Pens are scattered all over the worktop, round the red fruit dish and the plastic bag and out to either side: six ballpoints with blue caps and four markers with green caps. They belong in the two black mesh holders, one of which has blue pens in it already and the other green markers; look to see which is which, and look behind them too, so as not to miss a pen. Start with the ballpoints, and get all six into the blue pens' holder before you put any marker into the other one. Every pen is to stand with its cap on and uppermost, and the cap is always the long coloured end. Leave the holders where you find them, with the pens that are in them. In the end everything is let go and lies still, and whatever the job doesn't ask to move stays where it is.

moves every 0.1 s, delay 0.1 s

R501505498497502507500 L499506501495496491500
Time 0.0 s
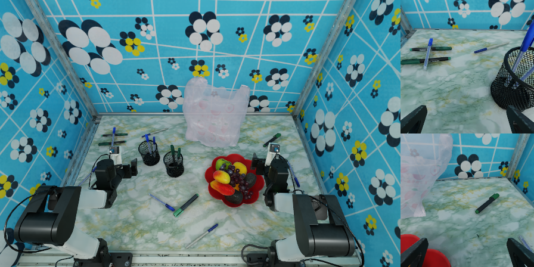C551 R568692380510532594599501489093 L412701382502543590600498499093

R503510497494504513500 L499512501490492483500
R509510495490509525500 L497510510484485470500
R514506496489514533500 L495505520482480461500
R522498496488522541491 L496500528478475454490
R525496494486527546491 L499502528474474451490
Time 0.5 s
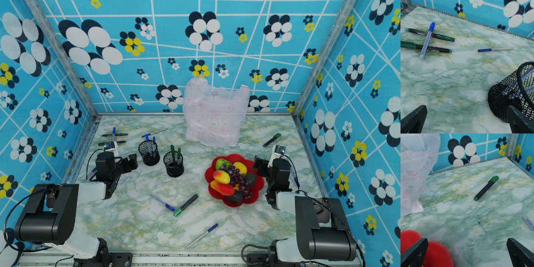C551 R571697378510544589596521479092 L411702387502553585595473515091

R528502488481533548487 L504507527470474451484
R528509483477536548492 L507511524468475452489
R526516477474539546488 L511515521466475457484
R525520473472542543492 L513516520465475460489
R524526469470545541487 L515514519466474465483
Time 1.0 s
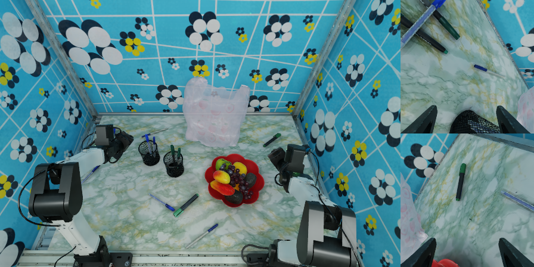C551 R583694377515567573556555438072 L411699405512572569559439553066

R523528466468547539491 L515512519466473468488
R522525463468549536487 L515513517468472471484
R522521463468551533492 L516515517469470474489
R520522463468551529487 L517523513471469479484
R520524463468551526491 L519528512473470483489
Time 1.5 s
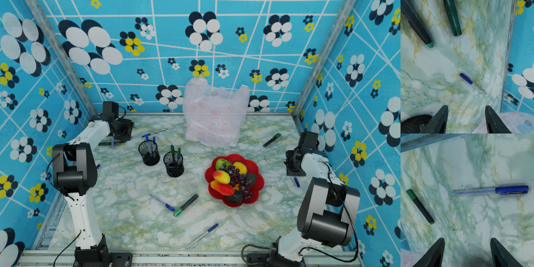C551 R595701370512592538487539409052 L414700421520584551515446583040

R518528466469547521495 L521531507477474488494
R517529469471542517500 L519531505481477493500
R513524477478530511500 L515524501486484496500
R511517482484520507500 L511517501491490498500
R505508485489511504500 L506510497493494499500
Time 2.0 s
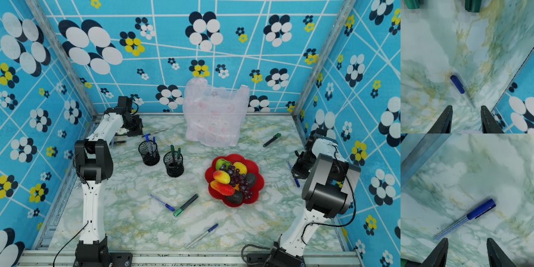C551 R604711366501600508438507422045 L422709430519589540486462591033

R502502487491506502500 L502506495495496500500
R499500487492504501500 L501505493495498500500
R499500487493503501500 L501506493495499500500
R499501487493502501500 L502506493495499500500
R499501487493501501500 L502505493496499500500
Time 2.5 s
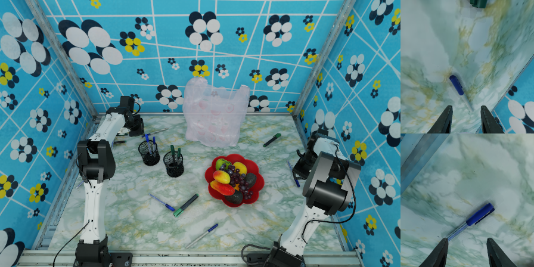C551 R605712366500600505433504426045 L423710430518590540482463591033

R499501489494501501500 L502506494496499500500
R500501491495501500500 L502505495
R500501494497501500500 L501504496
R501501497 L500502499
hold
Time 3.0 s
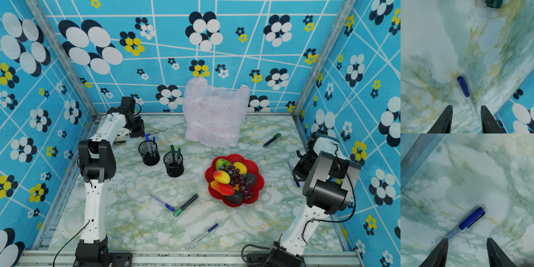C551 R605712363499600500432499426045 L423712429518591536482467593033

L500498501
L500498501
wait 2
R501508504 L501507504501499500500
R502516507502501499500 L502514508502498500500
R501520506 L503520508502498500489
R500521504501502500500 L503523506500499500489
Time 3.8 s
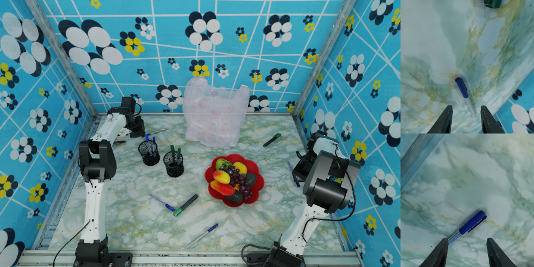C551 R605714364499600499432499427045 L423713430517591537480466592030

R497519500 L503523503499499500494
R496518498 L503520502
R495516497 L502515502
R496514497 L502512502
R496513497499500501500 L501515498498500500500
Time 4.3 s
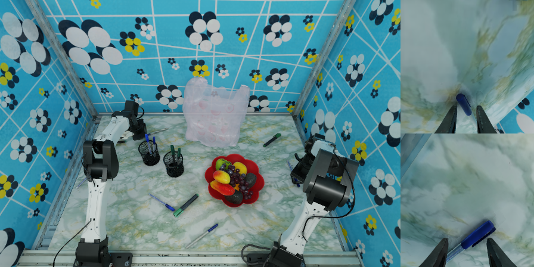C551 R606720364500600500430499428045 L424719431517591537480466592022

R495512495 L500519494496500501500
R494511494498500502487 L499523491494500501489
R494513493497500502487 L499528489493500501489
R494514493497499502474 L499530487492500501494
R493515492496499502480 L498532486491499501500
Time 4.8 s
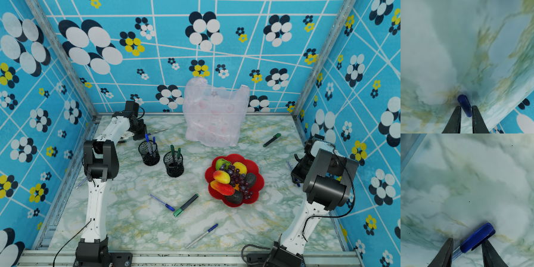C551 R606720364499600499430499428029 L424719431517591537479466592012

R493515492496499502476 L498532486491499501488
R493515492496499502486 L498531486491500501488
R493515492497500502491 L499531485491500502493
R494515491497500502491 L498531485491500502494
R494515491497500502491 L498531485491500502494
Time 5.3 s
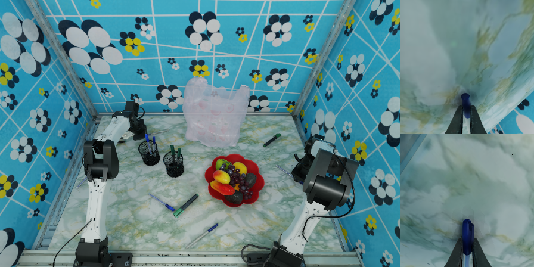C551 R606720364499600499430499429010 L424720431517591537479466592008

R493515491496499502491 L498531486492500501494
R493516492496499502491 L498532486492500501494
R493512491496499502491 L499524488493500501494
R493509491497500502491 L500517490495500501494
R493498491497500502491 L499502493497501501494
R493486490497499502491 L498486495500501500494
R493476491497499502491 L496476498
R494465494 L493465500501501500494
R498463502502499499491 L493461505503501500494
R500465505505499498491 L494468507505501500494
R499475502504499498491 L494484502
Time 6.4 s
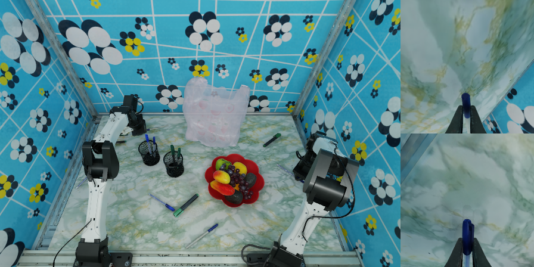C551 R605715363498600496430496429010 L425711433517590540479463591008

R498483501503499499491 L494495498
R498487500 L493495499
R498488501 L494495500
R498488502503499499491 L494495500
R498488502503499499491 L494494501
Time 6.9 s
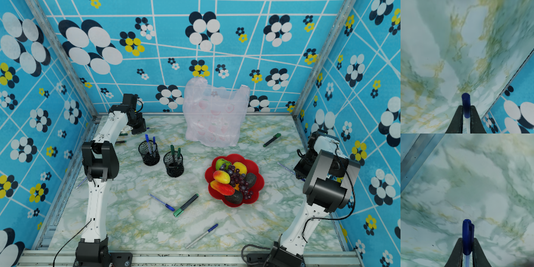C551 R605712363498600497430497429010 L424709433517590540479463591008

R499489502503499499491 L494495501
R499492501 L496494501
R499497500 L499494501
L502494501
R499502500 L503495501
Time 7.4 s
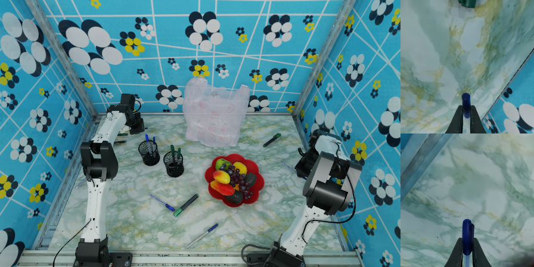C551 R605709364500600500430500429010 L422709433516590540479463591008

R499502500 L502495501
R499502499 L502495501
R499502499 L502495501
R499502500 L502495501
L502497500
L502497500
L501497500
L501497500
L500497500
L500497500
L500498500
L500498500
hold
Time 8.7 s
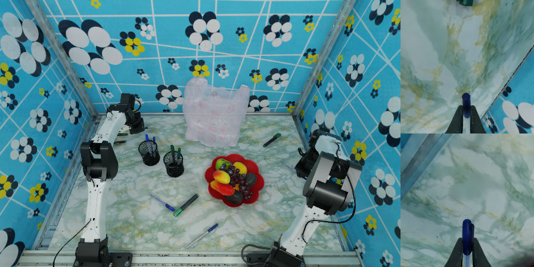C551 R605709364499600500430500428010 L422709433517590541480463591008

hold
hold
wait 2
L500502499
L500496500
L500489500501501500494
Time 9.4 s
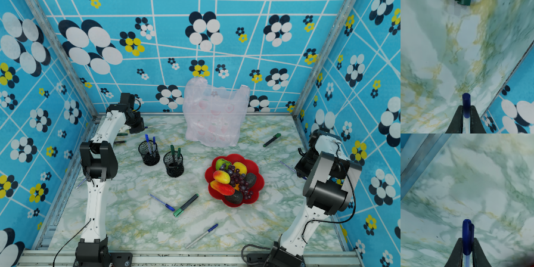C551 R605709364499600500430500428010 L422708433517590541480462590007

L502471501506505500494
L503455501510508501494
L504437495516519504494
L504427490520528507494
L505429481521534513494
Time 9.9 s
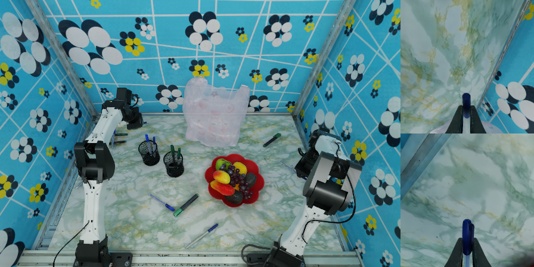C551 R605709364499600500430499428010 L424694432520586547489454588007

L505434477523537518494
L508445471523537523494
L512451470524537526494
L514454471527538529494
L517454472529538531494
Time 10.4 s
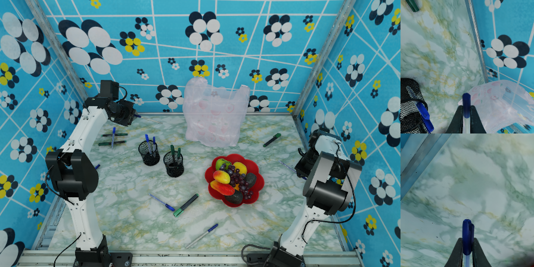C551 R605709364499600500430500428010 L426668417526577558535436569007

L518457475531538535494
L516459478533537538494
L512467484534535541494
L509473488534533544494
L507480496533530546494
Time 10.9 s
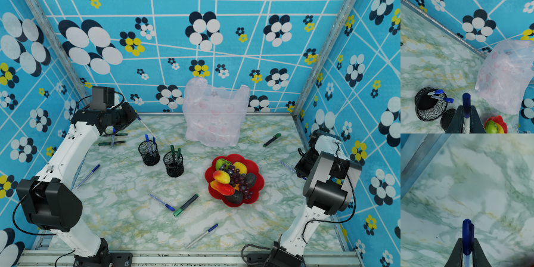C551 R605709364499600500430499428010 L433652401528565570581444519007

L507484501533528547494
L507494509529523543494
L507503513526519539494
L507512518517512526494
L506519519509506515494
